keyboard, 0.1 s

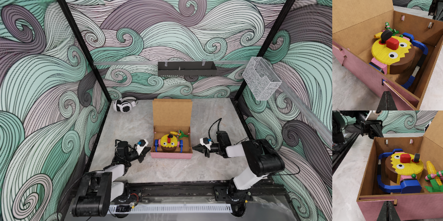R 170 806 368, -97 21 7, 7 0 100, 0. L -113 811 369, 77 36 52, 57 -2 -82, 0. Camera 890, -1 76 65, 100 1 0

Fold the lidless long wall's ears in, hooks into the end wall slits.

R> d7 s1 L> a7
